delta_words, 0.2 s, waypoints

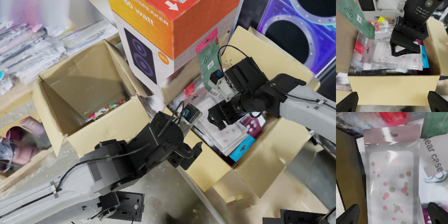R 143 676 286, -32 93 19, 80 15 58, 91. L 26 584 190, 54 65 53, 70 0 -72, 92. Camera 1200, -3 92 39, 100 3 0

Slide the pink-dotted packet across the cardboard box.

R right 3 down 7 near 8 tipnear 1 tipright 1 open 1 L tipaway 0
